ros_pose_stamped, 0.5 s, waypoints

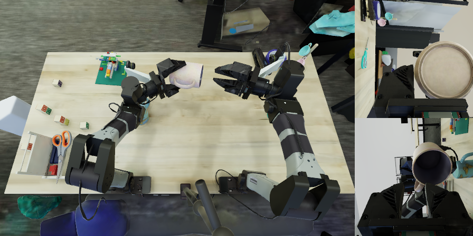R 347 -99 328, 40 91 -9, -4 -8 -100, 37. L 393 18 277, 51 -86 6, 3 9 100, 89. Camera -14 35 863, 36 0 -93, 0 -100 0
right_pose: {position: {x: 0.3471, y: -0.0993, z: 0.3282}, orientation: {x: -0.722, y: 0.156, z: -0.138, w: 0.660}}
right_gripper: {position: 0.0369}
left_pose: {position: {x: 0.3929, y: 0.0178, z: 0.2765}, orientation: {x: 0.654, y: 0.207, z: 0.167, w: 0.708}}
left_gripper: {position: 0.0888}

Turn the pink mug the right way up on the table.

right_pose: {position: {x: 0.3517, y: -0.0928, z: 0.3275}, orientation: {x: -0.723, y: 0.159, z: -0.140, w: 0.658}}
right_gripper: {position: 0.0356}
left_pose: {position: {x: 0.3925, y: 0.0179, z: 0.2749}, orientation: {x: 0.657, y: 0.215, z: 0.164, w: 0.704}}
left_gripper: {position: 0.0700}
